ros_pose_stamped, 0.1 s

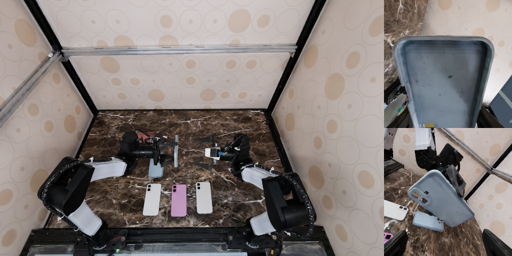R 284 -82 225, 12 99 -4, 85 -9 53, 94. L 293 10 214, 3 -100 -4, 35 -3 94, 73. Camera -133 -62 885, 64 0 -77, -1 -100 0
right_pose: {position: {x: 0.2844, y: -0.0819, z: 0.2248}, orientation: {x: -0.388, y: -0.606, z: -0.626, w: 0.299}}
right_gripper: {position: 0.0939}
left_pose: {position: {x: 0.2934, y: 0.0103, z: 0.2142}, orientation: {x: 0.709, y: 0.137, z: -0.110, w: 0.682}}
left_gripper: {position: 0.0734}

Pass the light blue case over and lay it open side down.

right_pose: {position: {x: 0.2799, y: -0.0750, z: 0.2339}, orientation: {x: -0.286, y: -0.655, z: -0.657, w: 0.240}}
right_gripper: {position: 0.0946}
left_pose: {position: {x: 0.2903, y: 0.0094, z: 0.2283}, orientation: {x: 0.702, y: 0.105, z: -0.093, w: 0.698}}
left_gripper: {position: 0.0626}
